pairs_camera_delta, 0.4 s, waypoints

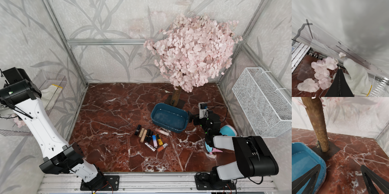R 329 93 917, -13 -53 84, 99 -16 5, 95. L -511 67 595, -67 40 63, -38 -91 17, 0. Camera 880, -1 -63 -77

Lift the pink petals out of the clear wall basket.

R: position x=+0 y=+0 z=+0 | L: position x=+11 y=-23 z=-40 rotation rx=+3.8 ry=+1.8 rz=+9.3 grip=-1
